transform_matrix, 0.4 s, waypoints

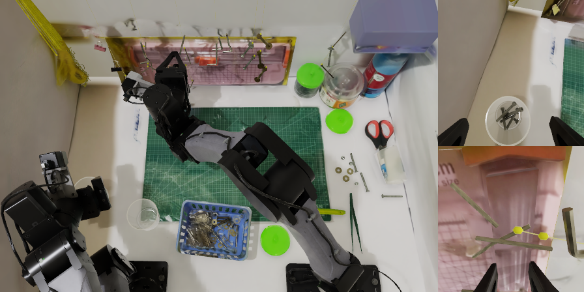R 480 125 130, 99 1 -14, 14 0 99, 36. L 178 314 122, 68 17 -71, 25 -97 0, 89. Camera -7 -6 861, 35 3 -94, 2 -100 -3
right matrix: -0.007 0.136 0.991 0.480 1.000 0.004 0.006 0.125 -0.004 0.991 -0.136 0.130; gripper: 0.036
left matrix: 0.687 0.247 0.683 0.178 0.179 -0.969 0.171 0.314 0.704 0.004 -0.710 0.122; gripper: 0.089

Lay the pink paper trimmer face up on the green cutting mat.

right matrix: -0.003 0.134 0.991 0.471 1.000 0.017 0.001 0.121 -0.016 0.991 -0.134 0.148; gripper: 0.000
left matrix: 0.701 0.257 0.666 0.177 0.185 -0.967 0.177 0.315 0.689 -0.001 -0.725 0.128; gripper: 0.090
